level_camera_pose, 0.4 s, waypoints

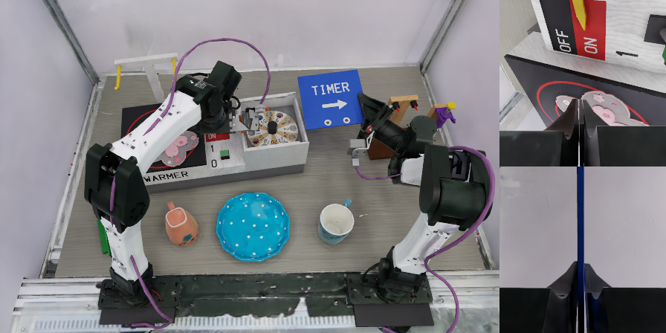R 267 737 635, -74 -5 68, -6 -99 -14, 3. L -145 768 583, -2 91 41, 2 41 -91, 0. Camera 938, -3 86 51, 100 3 0
R567684409426495568494401486003 L464692396498591541502541409000

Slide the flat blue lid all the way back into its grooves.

R565692406422499562496400494000
